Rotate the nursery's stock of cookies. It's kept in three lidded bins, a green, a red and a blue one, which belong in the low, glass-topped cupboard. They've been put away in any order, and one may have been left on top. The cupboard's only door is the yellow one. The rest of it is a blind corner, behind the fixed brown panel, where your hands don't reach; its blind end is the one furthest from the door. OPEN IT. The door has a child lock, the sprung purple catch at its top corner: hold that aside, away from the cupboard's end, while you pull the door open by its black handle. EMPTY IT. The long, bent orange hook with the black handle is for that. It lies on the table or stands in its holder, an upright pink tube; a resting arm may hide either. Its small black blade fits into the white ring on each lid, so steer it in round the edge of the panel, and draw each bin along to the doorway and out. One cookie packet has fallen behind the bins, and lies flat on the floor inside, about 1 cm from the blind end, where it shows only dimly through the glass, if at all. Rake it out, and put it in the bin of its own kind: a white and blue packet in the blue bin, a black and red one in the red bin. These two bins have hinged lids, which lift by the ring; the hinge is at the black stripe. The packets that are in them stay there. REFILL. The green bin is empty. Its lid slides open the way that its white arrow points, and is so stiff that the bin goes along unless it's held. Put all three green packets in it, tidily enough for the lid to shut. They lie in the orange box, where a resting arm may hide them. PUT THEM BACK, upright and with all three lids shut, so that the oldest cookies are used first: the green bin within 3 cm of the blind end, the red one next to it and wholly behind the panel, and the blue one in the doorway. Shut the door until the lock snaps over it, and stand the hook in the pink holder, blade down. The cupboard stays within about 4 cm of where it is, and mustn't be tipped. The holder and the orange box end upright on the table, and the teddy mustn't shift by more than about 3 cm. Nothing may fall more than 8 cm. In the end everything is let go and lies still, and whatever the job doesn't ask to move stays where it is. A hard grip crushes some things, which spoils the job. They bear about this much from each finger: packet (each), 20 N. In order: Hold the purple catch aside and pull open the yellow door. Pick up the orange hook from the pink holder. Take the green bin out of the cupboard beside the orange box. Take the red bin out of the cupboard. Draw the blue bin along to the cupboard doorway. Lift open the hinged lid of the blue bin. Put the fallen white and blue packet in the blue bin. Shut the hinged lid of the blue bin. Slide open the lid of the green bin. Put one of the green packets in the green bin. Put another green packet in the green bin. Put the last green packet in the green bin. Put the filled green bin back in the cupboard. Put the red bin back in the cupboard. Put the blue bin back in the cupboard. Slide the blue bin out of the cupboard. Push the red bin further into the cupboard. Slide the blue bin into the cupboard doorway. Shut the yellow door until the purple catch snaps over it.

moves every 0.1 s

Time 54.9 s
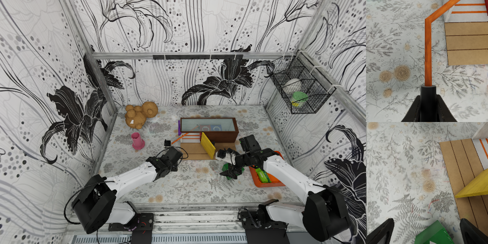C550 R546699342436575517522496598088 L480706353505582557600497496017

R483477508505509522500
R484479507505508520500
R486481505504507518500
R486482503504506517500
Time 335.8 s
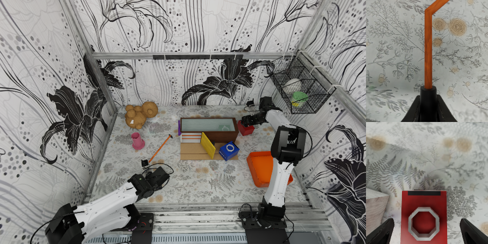C550 R602709423486587548596500528088 L458714328491588546596495528017

R496528504
R496528503501500500500
R498519502501500500500
R499510503
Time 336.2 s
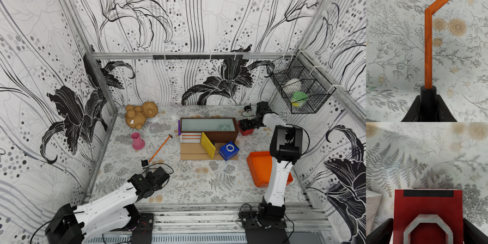C550 R601718422485588546596501528088 L458714328491588546596495528017

R499503503
R499501503
R499499503501500500470
R499499503501500500470
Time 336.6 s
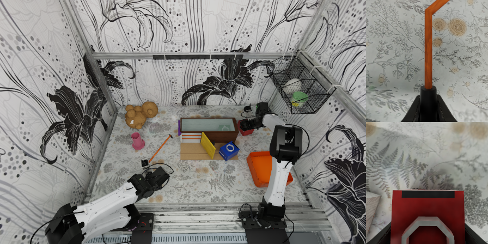C550 R601719422485587547596501528071 L458714328491588546596495528017

R499499503501500500485
R499499502501500500491
R499499502501500500491
R499499502501500500491
R499492500500500500490
R499486498499501500490
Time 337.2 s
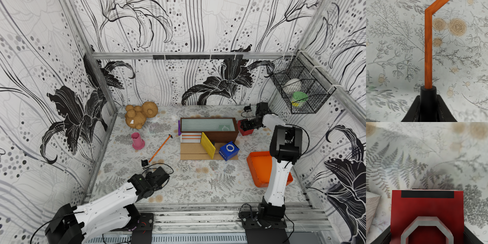C550 R601719422485587546596501528068 L458714328491588546596495528017

R500474489
R501463480500503500490
R502460478501504500490
R503455470503505499490
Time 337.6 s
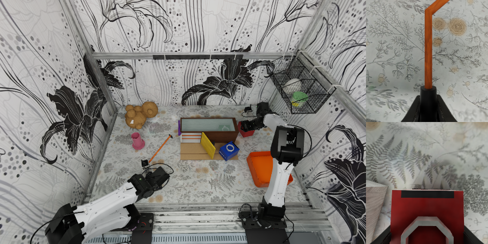C550 R601716417486589543596503527068 L458714327491588546596495528017

R504453467505505499490
R505455461505506499490
R506463473505505499490
R505465473505505499490
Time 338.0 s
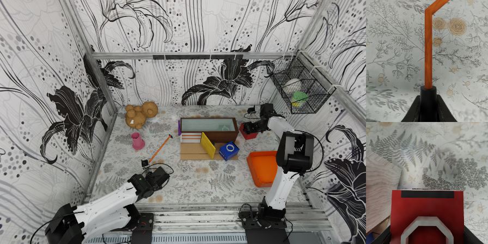C550 R600707407487589544597502523068 L458714327491588546596495528017

R504469469504505499490
R503469459503506499490
R504469470504505499490
R503469471504506499490
